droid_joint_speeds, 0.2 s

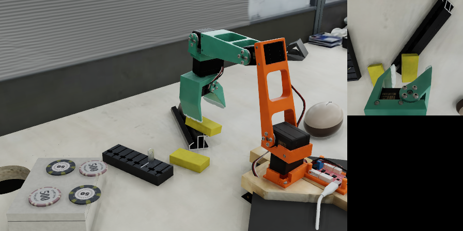R joints 46 10 -15 83 -64, 135 -139 63, 5 -7 -100, -49 -87 4, 46. Camera 20 499 352, 22 -88 -42, -97 -24 -1

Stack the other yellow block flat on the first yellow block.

[0.07, 0.11, 0.11, -0.16, 0.05, 0.45]
